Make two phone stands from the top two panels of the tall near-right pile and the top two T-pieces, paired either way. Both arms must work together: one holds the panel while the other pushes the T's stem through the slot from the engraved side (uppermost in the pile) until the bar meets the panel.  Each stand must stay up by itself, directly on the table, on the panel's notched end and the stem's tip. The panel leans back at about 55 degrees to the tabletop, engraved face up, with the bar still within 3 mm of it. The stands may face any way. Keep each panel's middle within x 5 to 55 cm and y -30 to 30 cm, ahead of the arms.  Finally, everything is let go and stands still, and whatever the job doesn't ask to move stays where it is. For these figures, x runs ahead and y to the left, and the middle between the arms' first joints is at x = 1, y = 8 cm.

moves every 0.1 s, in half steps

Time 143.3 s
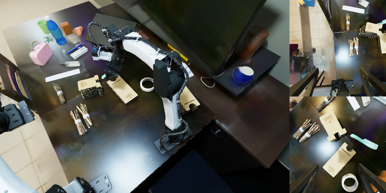C557 R455649381452588504512502599094 L394618301477588540584497555094

R387538506503442510500
R392544499499440508500
R415546489496448505500
R434546483493454502500
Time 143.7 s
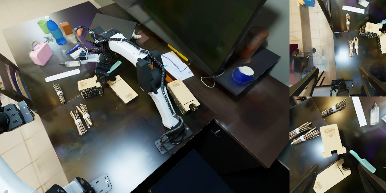C557 R439657386449586495487498599094 L394618301477588540584497555094

R457536478492464499500
R466526477492470499500
R475520474492476499500
R482520472490480499500
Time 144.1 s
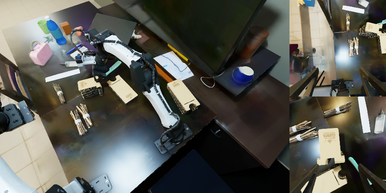C557 R433660387449586490476496597094 L394618301477588540584497555094

R490516473488484498500
R495514473488488498500
R499512474488490498500
R499510474488492498500
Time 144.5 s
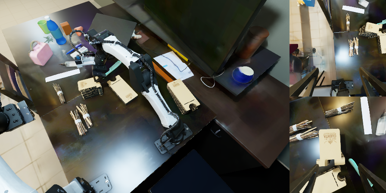C557 R433661387450586489473497596094 L394618301477588540584497555094

R499508474489492500500
R496508475489494500500
R498510476489494500500
R501512475488494498500
R501512475488494498500
R501510475488494498500
R501510475488494498500
R501510475488494498500
R498510476490494499500
R498510476490494499500
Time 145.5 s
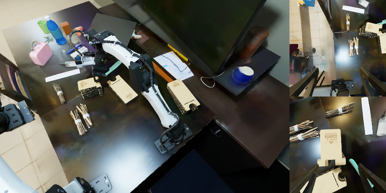C557 R432661387450586488472498596094 L394618301477588540584497555094

R499510480490494499500
R499510480492494499500
R498510482492496499500
R497508484492496499500
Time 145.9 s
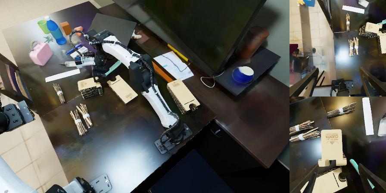C557 R432661386450585486472499596094 L394618301477588540584497555094

R500510483492496499500
R500508483492496499500
R499508485492496499500
R500510483492496497500
R499510485492496497500
R499510485494496498500
R499508485494496498500
R498508487494496498500
R499510485494496498500
R502516482494494500500
R505522480494494500500
R508526477494494500500
R504506482500494506500
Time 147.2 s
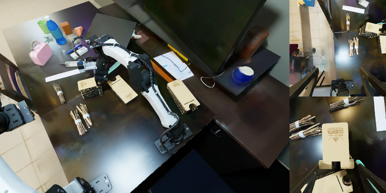C557 R435668383454587481471505596094 L394618301477588540584497555094

R500486489505492510500
R501484492507492511500
R503488491506494508500
R503488492504494508500
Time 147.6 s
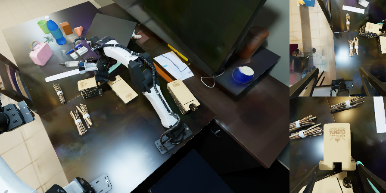C557 R435668383451586482469503595094 L394618301477588540584497555094

R503488492502496505500
R503490492
R505490493
R504490495
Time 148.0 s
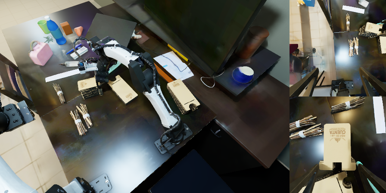C557 R435668382451585482469502595094 L394618301477588540584497555094

R504490495
R504488495
R505490493
R504488495
R504490495
R504490495
R505490493
R505490493
R504490495
R504490495
R504490495
R504490495
R502482494505498504500
R502476494508498507500
R502478494507500505500
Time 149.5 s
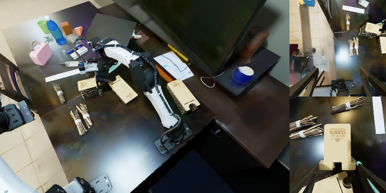C557 R435668382450585483468501595094 L394618301477588540584497555094

R499480496505500504500
R497480501505500504500
R496478501505500504500
R496478501505500504500
R496478501505500504500
R496478501505500504500
R496478501505500504500
R496478501505500504500
R497478501505500504500
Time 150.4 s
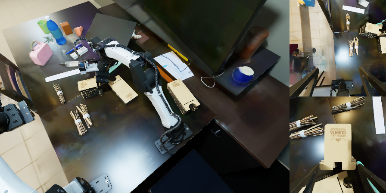C557 R435668382450585483468500595094 L394618301477588540584497555094

R498480499
R498484499
R498492499
hold
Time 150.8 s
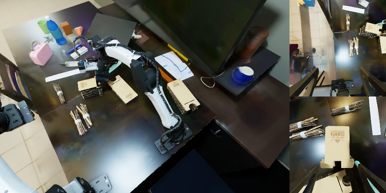C557 R435665382448584484468498595094 L394618301477588540584497555094

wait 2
R501506498
R503510497
R507516498
R504512499
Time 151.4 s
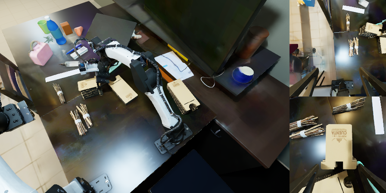C557 R436668381449584483468500595094 L394618301477588540584497555094

hold
R501496504
R501494504
R501494503
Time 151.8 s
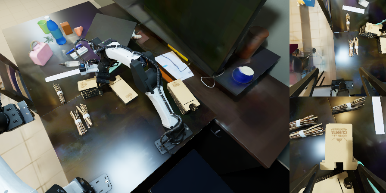C557 R435668381449584484468499595094 L394618301477588540584497555094

R501496503
R503496503
R501496503
R502496501
R501496503
R501496503
R501496503
R502496501
R502496501
R503498503
R503500503
R502502501
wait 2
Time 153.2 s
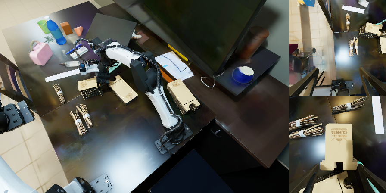C557 R435668381449584484468499595094 L394618301477588540584497555094

hold
hold
hold
R501500503
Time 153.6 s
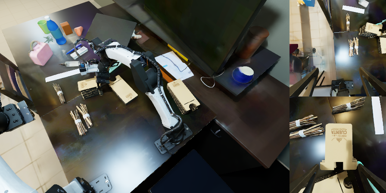C557 R435668381448584484468498595094 L394618301477588540584497555094

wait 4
R500490500498500499500
R498478499496500499500
R498478499
R498484499
R504504495493500495500
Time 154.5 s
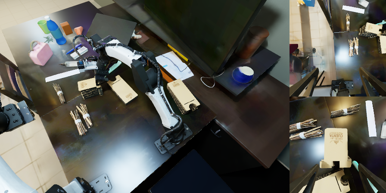C557 R434664382447583486468495595094 L394618301477588540584497555094

R505512493492500493500
R501512496493500495500
R501514498495500496500
R501518496493500495500
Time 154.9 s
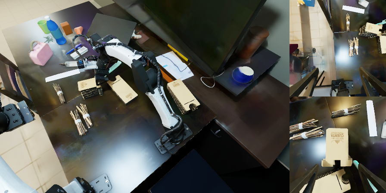C557 R435663382447584486468496595094 L394618301477588540584497555094

R501518498493500495500
R499518497493500495500
R498518499495500496500
R498520499495500496500
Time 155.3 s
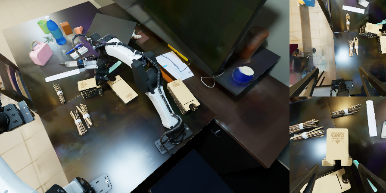C557 R435662382447584485468496595094 L394618301477588540584497555094

R499522497495500496500
R499522497495500496500
R499522497495500496500
R501524498493500495500
R501520498495500496500
R501514498
R498514499
R498514499
R498514499
R498514499
R498514499
R498514499
R498514499
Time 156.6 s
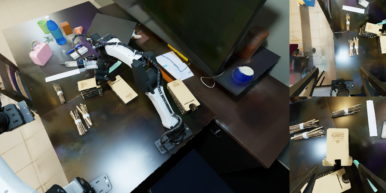C557 R435662382448584485468497595094 L394618301477588540584497555094

R497514501
R498522499
R498530499
R499536497495500496500
R502540494493500495500
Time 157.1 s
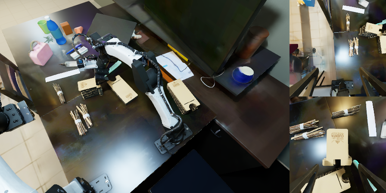C557 R435662382447584485468497595094 L394618301477588540584497555094

R502540494493500495500
R501538496493500495500
R498530499
R498530499
R498530499
R498528499
R498528499
R498528499
R498528499
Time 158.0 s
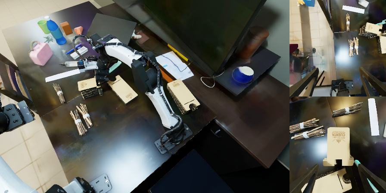C557 R435663381448584484468498595094 L394618301477588540584497555094

R498528499
R498526499
R498518499
R498508499
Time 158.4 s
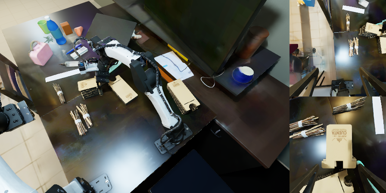C557 R436667381450585483468500595094 L394618301477588540584497555094

hold
R498496499
R498496499
R498496499
R498496499
R498496499
R498496499
R498496499
R498496499
R498496499
R498502499
R500508500
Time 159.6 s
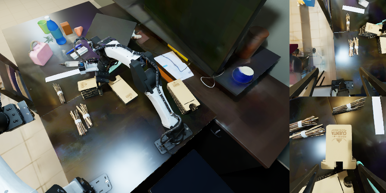C557 R435667381450585483468500595094 L394618301477588540584497555094

R500510500
R502506501
hold
hold
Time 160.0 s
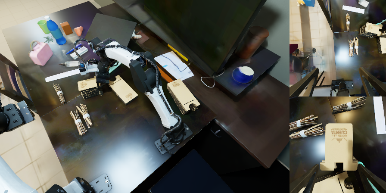C557 R435668381450585483468500595094 L394618301477588540584497555094

hold
hold
R500498500502500501491
R502498501502500501491
R502496501500500500482
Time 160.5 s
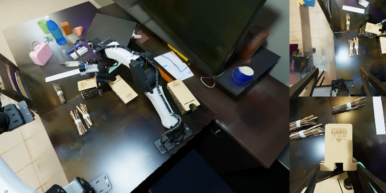C557 R435669381449584483468500595088 L394618301477588540584497555094

R503496499500500500482
R503496499500500500482
R504496499500500500491
R504496499500500500491
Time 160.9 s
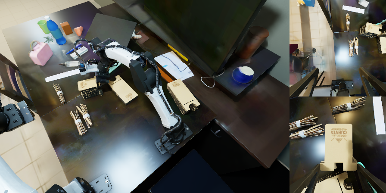C557 R435669381449584483468500595088 L394618301477588540584497555094

R504496499500500500491
R503496499
R503498499
R503496499
R504498499
R504498499
R503498499
R503496499
R504498499
R504498499
R504498499501500498514
R503496499501500498507
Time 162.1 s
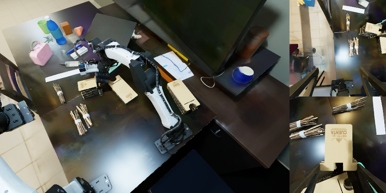C557 R435669381449584482468500595091 L394618301477588540584497555094

R504498499501500498506
R504498499
R504498499
R504496501
R504496501
R504496501
R504496501
R504496501
R504496501
R504496501
R504496499
R504496501
R504496501
R504496501
R504496501
R504496501
R504496501
R504496501
R504496501
R504496501
R501494503
R501494503
R501494503
R501494503
R501494503
R501494503
R501494503
R501496503
R501496503
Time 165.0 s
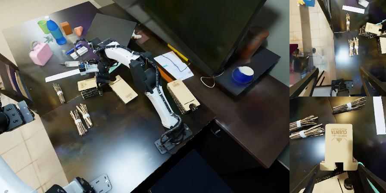C557 R435669381449584482468500595094 L394618301477588540584497555094

R499496502
R499496502
R499496502
R499494502
R499496502
R499496502
R499496502
R499496502
R499496502
R499496502
R499496502
R499496502
R499496502
R497496501
R497496501
R499494502
R499494502
R497494501
R498494499
R498496499
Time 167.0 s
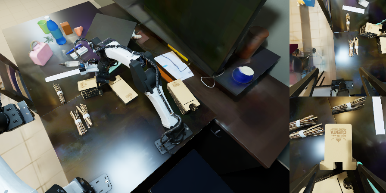C557 R435668381449584483468499595094 L394618301477588540584497555094

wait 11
R500498500499500502491
R500498500499500502491
R500498500499500502482
R499500497500500500482
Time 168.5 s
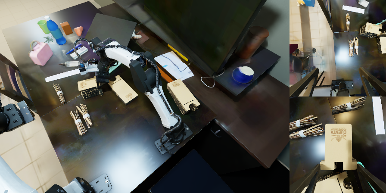C557 R435668381449584483468499595088 L394618301477588540584497555094

R499500497500500500482
R499500496500500500491
R501500498500500500491
R503500499500500500491
